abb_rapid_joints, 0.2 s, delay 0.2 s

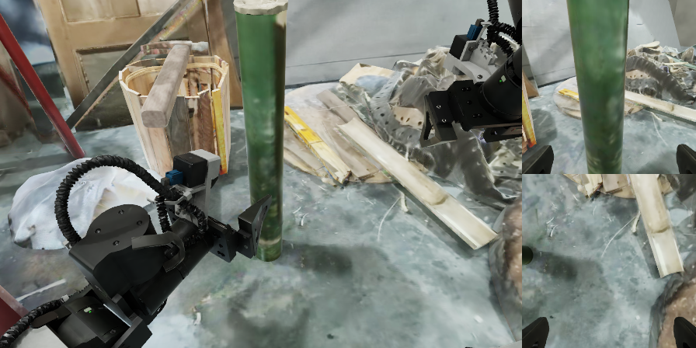R joints -13 78 98 -84 -6 -12, 276 -282 313, 44 1 -90, 2 -100 0, 94. L joints -38 46 17 31 0 0, 253 42 263, 78 -62 4, -62 -79 0, 94. Camera -86 24 581, 76 -4 -65, -8 -100 -3
T_ROB_R: MoveAbsJ [-12.9,77.8,97.8,-84.3,-6.4,-12.1], vmax, fine, tool0;
T_ROB_R: g_MoveTo 94.0;
T_ROB_L: MoveAbsJ [-37.8,45.5,16.6,31.1,0.4,0.0], vmax, fine, tool0;
T_ROB_L: g_MoveTo 93.7;

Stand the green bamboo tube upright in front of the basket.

Stop;
